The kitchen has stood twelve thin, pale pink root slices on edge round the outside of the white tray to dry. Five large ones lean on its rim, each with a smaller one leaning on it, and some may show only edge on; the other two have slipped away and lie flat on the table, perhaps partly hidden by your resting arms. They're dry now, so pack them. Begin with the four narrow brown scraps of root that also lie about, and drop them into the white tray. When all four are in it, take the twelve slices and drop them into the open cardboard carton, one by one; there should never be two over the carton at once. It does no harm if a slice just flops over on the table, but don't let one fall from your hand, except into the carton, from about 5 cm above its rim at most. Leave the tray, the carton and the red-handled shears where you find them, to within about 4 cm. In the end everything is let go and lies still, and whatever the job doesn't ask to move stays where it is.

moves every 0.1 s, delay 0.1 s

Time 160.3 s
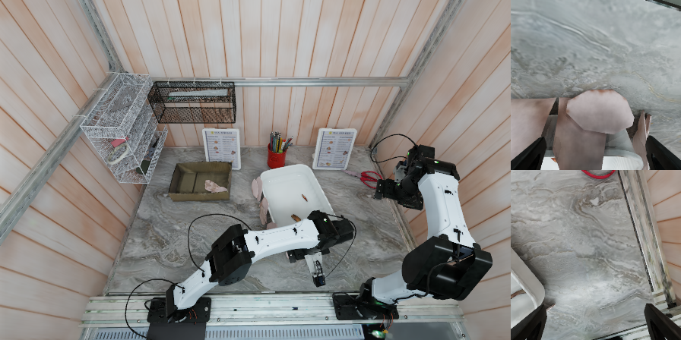C551 R618674355508597524594501465094 L541702320494598517403498477091

L499498500
hold
L500498498
L500498498
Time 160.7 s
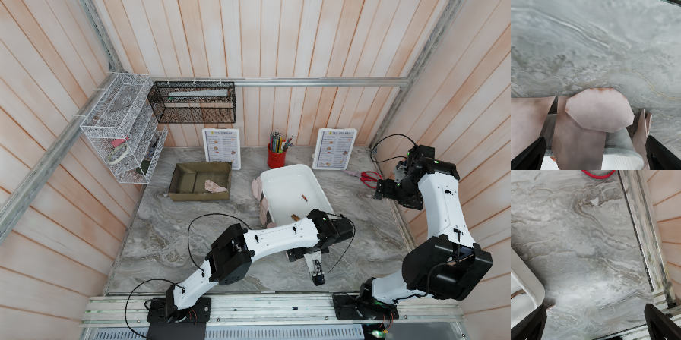C551 R618674355508597524594501465094 L541702321494598516403498478091

L500498498
L500498498
L500498499
hold
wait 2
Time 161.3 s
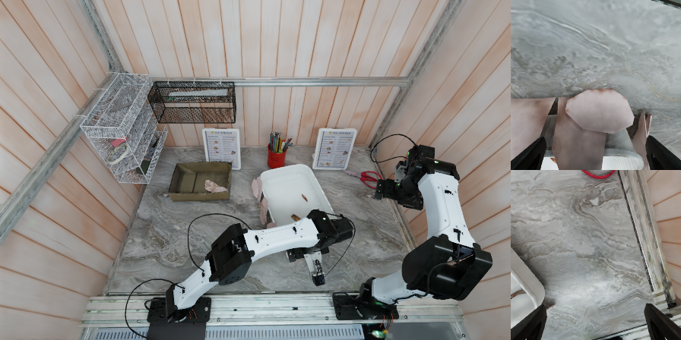C551 R618674355508597524594501465094 L541702321494599516403498478091

hold
hold
hold
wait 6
L502503501501499499484
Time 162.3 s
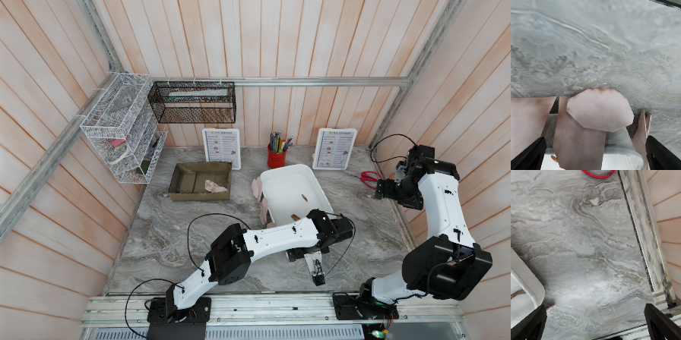C551 R618674355508597524594501465094 L541702321495599516403498478091

L505506502501499498484
L506507502501499498509
L506507502501500498518
L503513507501498498511
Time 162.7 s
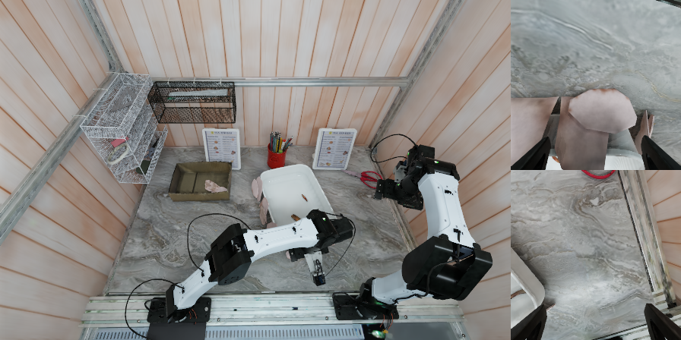C551 R618674355508597524594501465094 L542702321496599516403500478088

L500520512501497498500
L495524509499497501500
L493523504499498502500
L497516499
